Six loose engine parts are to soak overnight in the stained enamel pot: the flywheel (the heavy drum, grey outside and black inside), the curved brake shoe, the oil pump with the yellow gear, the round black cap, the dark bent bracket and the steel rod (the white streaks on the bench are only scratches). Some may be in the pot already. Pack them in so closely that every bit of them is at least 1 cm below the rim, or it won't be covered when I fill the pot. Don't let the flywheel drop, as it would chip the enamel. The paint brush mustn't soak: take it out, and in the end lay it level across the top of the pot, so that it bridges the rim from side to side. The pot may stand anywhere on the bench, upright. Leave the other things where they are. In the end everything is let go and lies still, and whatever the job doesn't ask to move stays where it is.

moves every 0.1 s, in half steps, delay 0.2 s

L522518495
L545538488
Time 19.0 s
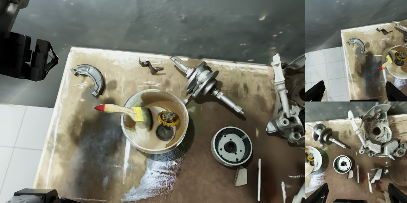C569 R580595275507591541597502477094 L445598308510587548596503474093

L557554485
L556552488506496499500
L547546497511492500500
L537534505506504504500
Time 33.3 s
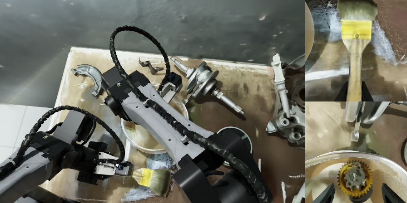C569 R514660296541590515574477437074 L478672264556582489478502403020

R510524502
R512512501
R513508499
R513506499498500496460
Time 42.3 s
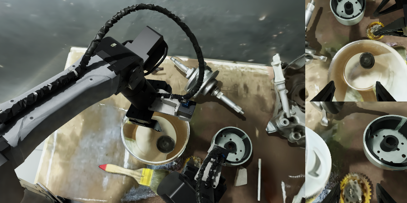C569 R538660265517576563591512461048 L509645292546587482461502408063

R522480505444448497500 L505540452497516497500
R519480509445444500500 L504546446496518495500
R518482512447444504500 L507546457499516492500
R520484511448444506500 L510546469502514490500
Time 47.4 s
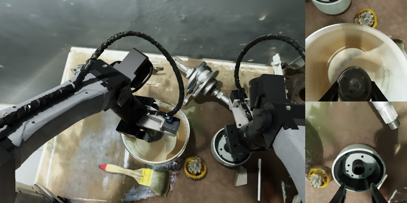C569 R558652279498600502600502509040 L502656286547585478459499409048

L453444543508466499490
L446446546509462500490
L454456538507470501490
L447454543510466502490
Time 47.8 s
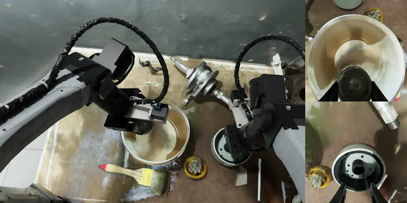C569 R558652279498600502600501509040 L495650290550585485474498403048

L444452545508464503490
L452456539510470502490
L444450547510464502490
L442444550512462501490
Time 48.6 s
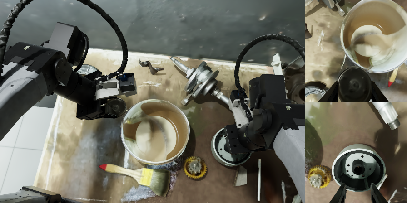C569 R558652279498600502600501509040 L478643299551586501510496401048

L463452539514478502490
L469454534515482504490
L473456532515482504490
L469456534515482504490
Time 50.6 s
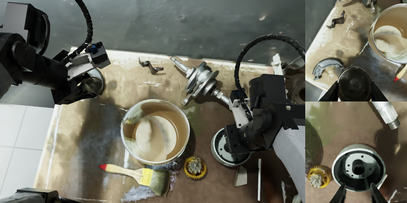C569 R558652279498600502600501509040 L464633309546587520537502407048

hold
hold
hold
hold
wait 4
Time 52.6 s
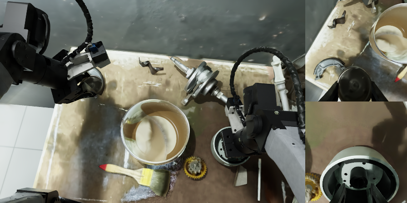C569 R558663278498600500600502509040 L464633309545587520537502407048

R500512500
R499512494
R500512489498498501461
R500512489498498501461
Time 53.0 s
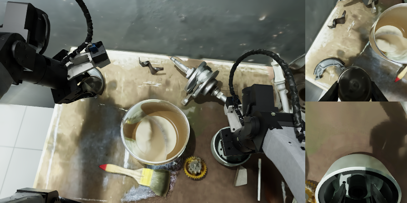C569 R559664279498600503600501509040 L464633309545587520537502407048

R500510489498498501473
R500510489497498499473
R500510489497498499473
R500510489
R500510489
R500510489
R500510489
R500480489498500501490
R500450489498502501490
R492414493498512501490
R485378496500524500490
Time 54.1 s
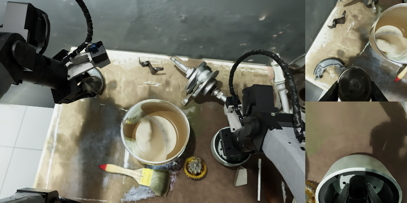C569 R558664279498600503600502509029 L464633309545587520537502407048

R460358514508532499490
R436356524516536497490
R415384521515534500490
R407414509509536500490
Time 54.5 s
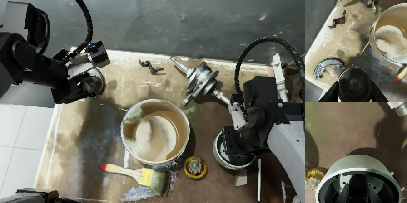C569 R556654278499600497600501499029 L464633309545587520537502407048

R425436499505536502490
R425444503507536501490
R422450513509538500490
R426454520511534500490
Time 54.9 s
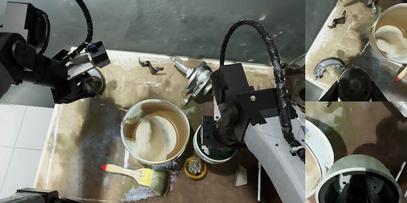C569 R542645278499600498599501487029 L464633309545587520537502407048

R418456523512534501490
R417456524513536501490
R424456521512532501490
R415458521512532503490
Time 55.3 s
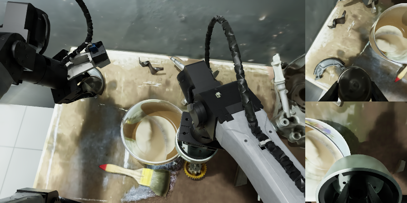C569 R530644278501600497597499474029 L464633309545587520537502407048

R413456521515532504490
R416456522516530506490
R437458520516524506490
R449458518514522507490
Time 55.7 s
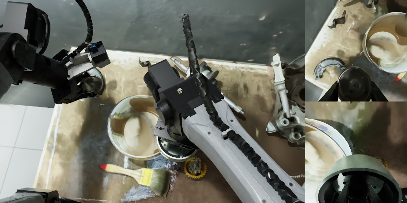C569 R519644279503600496592496462029 L464633309545587520537502407048

R455456518514520507490
R453456517514516507490
R451456518514512507490
R455456518514510507490
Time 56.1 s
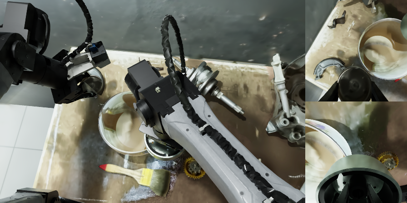C569 R512644279503600496588495453029 L464633309545587520537502407048

R462456517514510507490
R465456514514508507490
R465456514514508507490
R465456514514506507490
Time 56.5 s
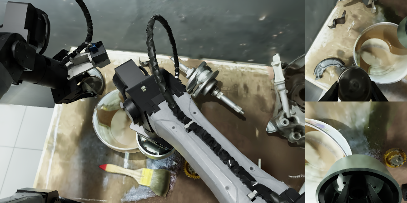C569 R508644280503600496586495449029 L464633309545587520537502407048

R467456515514506507490
R473456514514504507490
R480456513514502507490
R482456513514500507490
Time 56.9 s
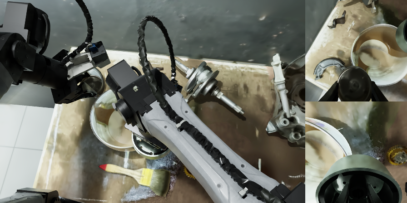C569 R505644280504600496584495446029 L464633309545587520537502407048

R482456513514500507490
R483460512514500507490
R490468511511500506490
R500478504508500503490
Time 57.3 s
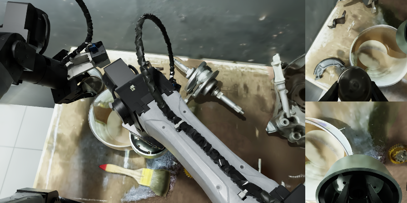C569 R504642280503600498584497446029 L464633309545587520537502407048

R507482501
R506486499
R506490499
R505496498
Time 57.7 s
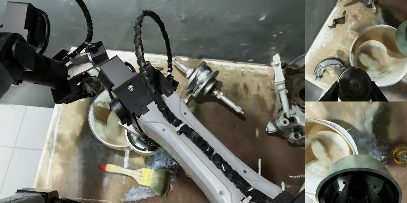C569 R502640281500600502584501446029 L464633309545587520537502407048

R504502498
hold
hold
hold
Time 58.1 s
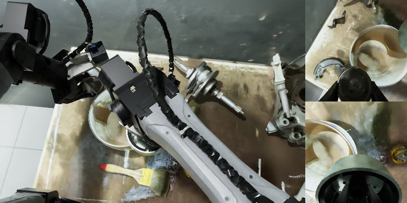C569 R503638281500600503584501446029 L464633309545587520537502407048

R479498512 L473498508
R457492521 L445496518
R455492522 L446496517
R443504525 L444496516500506500490
R440516523494500496490 L443496510500510500490
R455520516491500495490 L455496507499510498490
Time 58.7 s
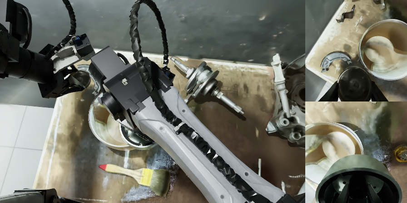C569 R498634284499600506584504446029 L456633313544587522541502409048

R456524515491500495490 L452496506500510500490
R462526513494502496490 L461496502499510498490
R464526512494502496490 L465494505499510498490
R467528508494500496490 L466498502497508499490
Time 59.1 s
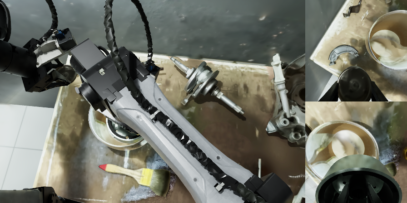C569 R491634288499600505584504446029 L447633316544587522541503409048

R468528508494500496490 L485498496497508499490
R471526509 L498498490497508499490
R473526508 L505498487497506497490
R475528507497500497490 L507498490
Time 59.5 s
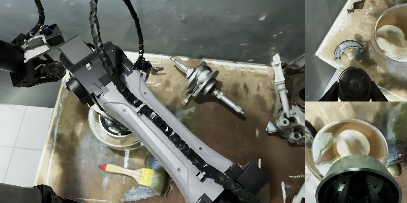C569 R487634290499600505584503446029 L441632319544587522539503408048

R476528504 L505498491
R476528504 L504498494
R475526507497500499490 L504498494
R479526507 L503500497
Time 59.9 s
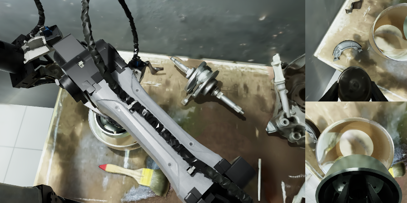C569 R484635291499600505584503446029 L442632318545587521538503408048

R486524504
R486524504
R486524504
R488524503
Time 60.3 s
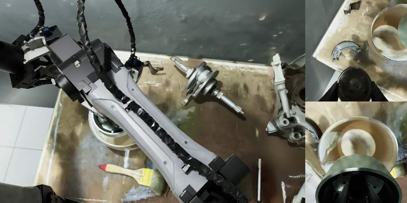C569 R483635291499600505584504446029 L442632317546587520537502407048

R486524504
R488520503
R492514501
R496504500
R497496499
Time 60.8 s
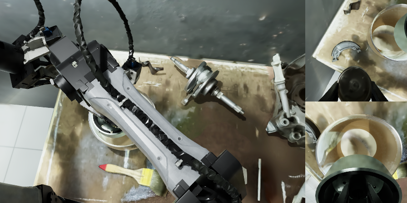C569 R482638292500600503584502446029 L442632317546587520537502407048

R499496498
R501496497
R502524499
R500550500498500501490
R503576497
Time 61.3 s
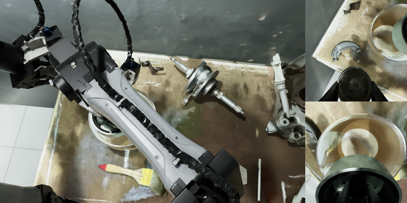C569 R481639292500600504584502446029 L442632317546587520537502407048

R500580500497500499490
R499552503
R495546502
R496552500
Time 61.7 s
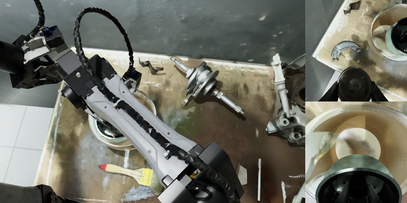C569 R482650291502600502584499446029 L442632317546587520537502407048

R501558493
R502552490
R500548491
R501542493
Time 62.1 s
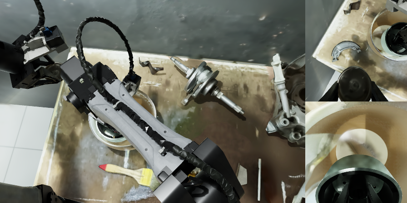C569 R481655292500600503584501446029 L442632317546587520537502407048

R503542492
R505540491
R508538490
R511538486494500496490
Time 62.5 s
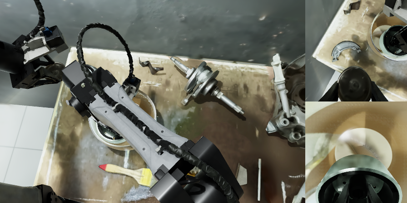C569 R480659292499600504584503446029 L442632317546587520537502407048

R512538484492500493490
R513538481490500492490
R514534483490500493490
R513528485493500494490
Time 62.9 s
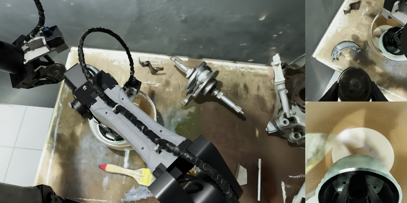C569 R480661292500600504584502446029 L442632317546587520537502407048

R511526486493500494490
R510524484493500494490
R510524484493500494490
R510524484493500494490
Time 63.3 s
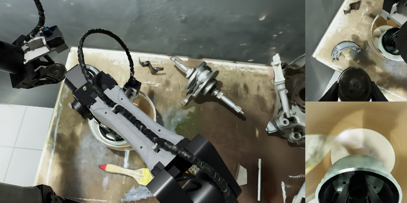C569 R480662292500600504584502445029 L442632317546587520537502407048

R510522484491498495490
R509518487492498497490
R504512489495498498490
R505508491
R505508491
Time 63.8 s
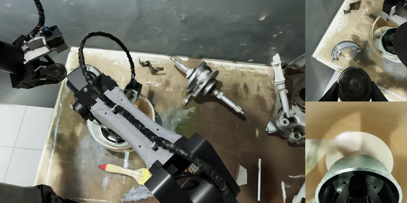C569 R481664291502600502584500445029 L442632317546587520537502407048

R503508492
R505508491
R505508491
R506508493
R506508493
R504506494
R504506494
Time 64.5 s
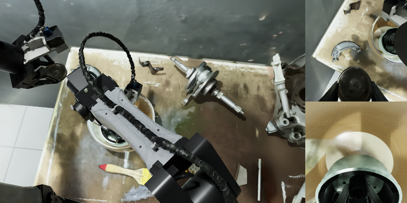C569 R481664291502600503584500445029 L442632317546587520537502407048

R504506494
R504506494
R504506494
R504506494497500497514 L500518491502484499490
R504506494497500497511 L499536483502470499490
R504506494497500497509 L499546478504456500490
R500502504 L495534489511448504490
R500474509 L489528500516444506490
R501446508 L487532506514442507490
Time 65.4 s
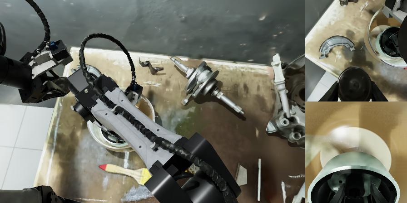C569 R482665289502600499584498446040 L443641311545587521549495413048

R506418508 L487530510513446505490
R512398508 L486526513512452508490
R517390508507498501500 L485520515514456507490
R536392501510496502494 L485518515514458507490
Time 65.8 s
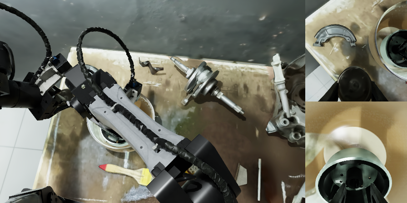C569 R482659289503600498584496446039 L444649306538587532569496428048

R553394496512494503494 L484518514514458507490
R567398494513494505500 L484516514512458508490
R584424493514494502500 L483516512512458508490
R591452492514492502500 L483516512515458509490
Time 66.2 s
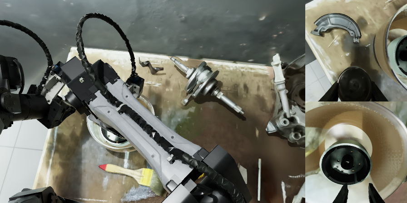C569 R486648286504600497586495450034 L444655303531587538581496442048

R592470489516492502500 L483516512515458509490
R559474509520494504500 L482504519515466509490
R553476516523492507500 L481502522514466507490
R558482516525492506500 L480506520516464506490
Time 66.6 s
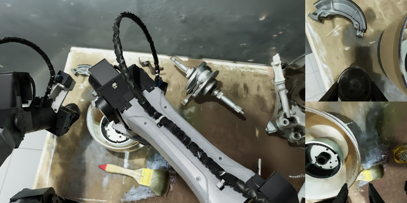C569 R501643280506600495588492453034 L444661300523588542590497456048

R577488505522492505500 L483514512514460507490
R556482517522494505500 L484506514514468507490
R552482518525494506500 L483504525517476508490
R558490516524492505500 L481510531519482507490
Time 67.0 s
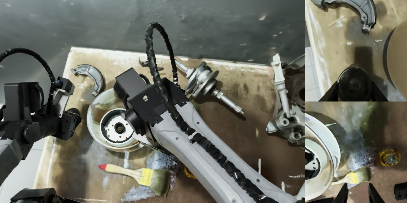C569 R511644275505600496590494457034 L444666298517588544595498469048

R578498502523492503500 L484522527517488508490
R557488514523494503500 L485514526514490507490
R556490517526492504500 L487506530514492507490
R559496515524490505500 L489500534517494508490
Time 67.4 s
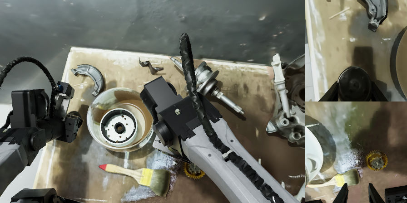C569 R522646272504600498591495460034 L443671297513588545597498475048

R579502504523492503500 L489506529517496508490
R559494513522494501500 L489504525514496507490
R553494516523490503500 L489498520512496508490
R560500512522488501500 L489496514508494507490
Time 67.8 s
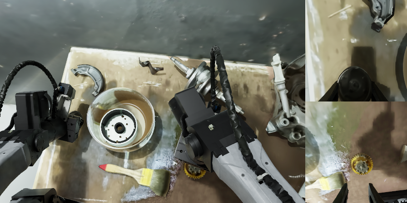C569 R533648268503600500593497462034 L443673299513587548597499476048

R578506502522490501500 L489498509505494506490
R557496510521492502500 L489498509505494506490
R551496512522488501500 L489496509505496506490
R559502513522488501500 L491496509505496506490
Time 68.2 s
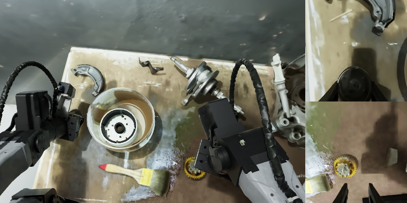C569 R543650264503600502594498465034 L443674300513586550597500476048

R575508501521488502500 L493496508504496505490
R555500510520490500500 L494496507
R554500513522486499500 L498496505503500501517
R560504512522484499500 L500496504502500499517
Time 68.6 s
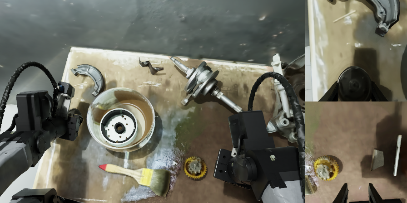C569 R554653260503600504595499467034 L442674301510586551597502478048

R578508502522486499500 L501496502502500499516
R560500511521486497500 L501498502
R557500514523482496500
R565504513523482496500
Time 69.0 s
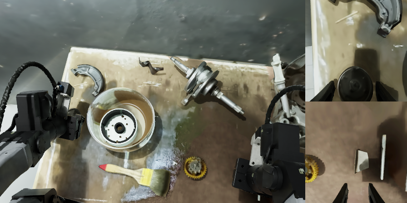C569 R564656256501600505595500470034 L442673301509585551598503478063

R582510503523484496500
R564502511522484495500
R537494525521484493500 L500472500
R518488531518486492500 L502444499
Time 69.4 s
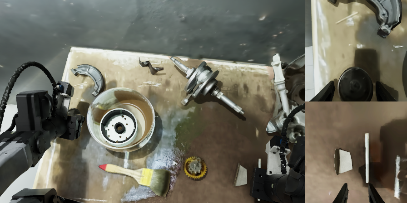C569 R573659252499600508596503473034 L442673301509585552598503478064

R513490529516492493500 L503416503498490495482
R514490527515498493500 L506404504492480488482
R513490525513500494500 L504432494486478489490
R513488525513500494500 L511444486480472485500
